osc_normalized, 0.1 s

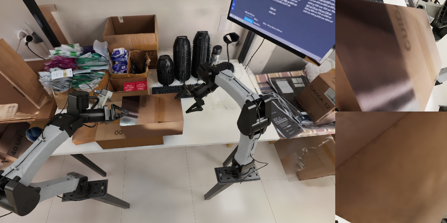R 288 -132 248, -26 84 -49, -41 -55 -73, 92. L 254 147 266, 26 -85 -46, -36 -52 77, 92. Camera -179 -32 907, 55 -3 -83, -10 -99 -3

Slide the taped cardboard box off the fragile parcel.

[0.016, 0.039, -0.004, 0.010, -0.012, 0.022, -1.00, 0.021, -0.006, 0.000, -0.007, -0.002, 0.011, -1.00]
